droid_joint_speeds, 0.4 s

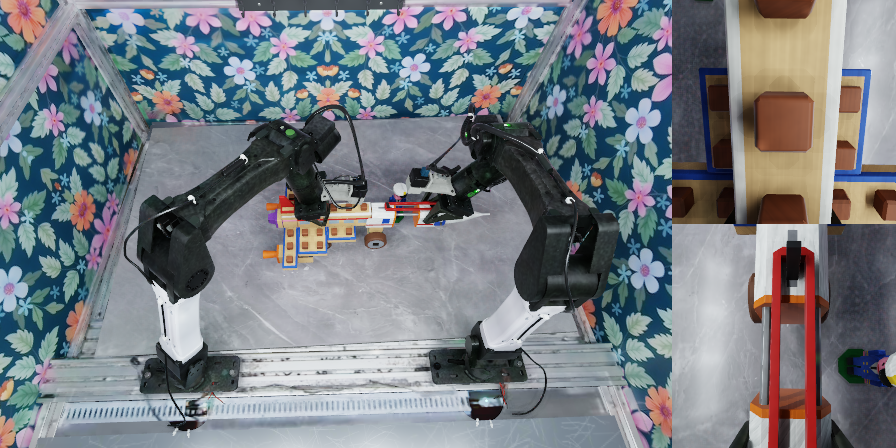R joints 0 94 83 -77 -33 -89, 296 -209 185, -2 54 -84, 100 1 -1, 41. L joints -40 111 106 -75 12 49, 295 22 177, -1 -26 -97, -100 0 1, 33. Camera -148 10 877, 51 -2 -86, -3 -100 1

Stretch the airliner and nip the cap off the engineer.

[-0.05, 0.43, 0.51, -0.11, -0.01, -0.05, 1.00, 0.14, 0.47, 0.73, -0.27, 0.01, 0.15, 1.00]
